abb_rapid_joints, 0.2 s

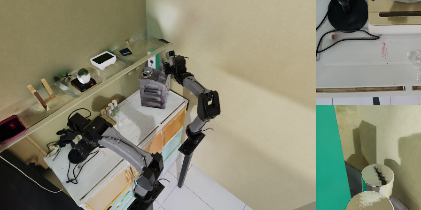R joints -29 74 65 -3 -3 0, 389 -417 289, 88 -42 -21, -43 -90 -2, 32. L joints 12 77 98 -84 7 11, 276 262 253, 46 -2 -89, -2 -100 2, 92. Camera -212 374 946, 45 -52 -73, -76 -65 0
T_ROB_R: MoveAbsJ [-28.6,73.5,64.5,-2.6,-2.9,-0.2], vmax, fine, tool0;
T_ROB_R: g_MoveTo 31.6;
T_ROB_L: MoveAbsJ [12.1,76.8,98.2,-84.0,7.5,11.5], vmax, fine, tool0;
T_ROB_L: g_MoveTo 91.8;

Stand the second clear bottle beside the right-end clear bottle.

T_ROB_R: MoveAbsJ [-28.7,74.1,62.5,0.7,-5.3,-1.5], vmax, fine, tool0;
T_ROB_R: g_MoveTo 0.0;
T_ROB_L: g_MoveTo 92.0;
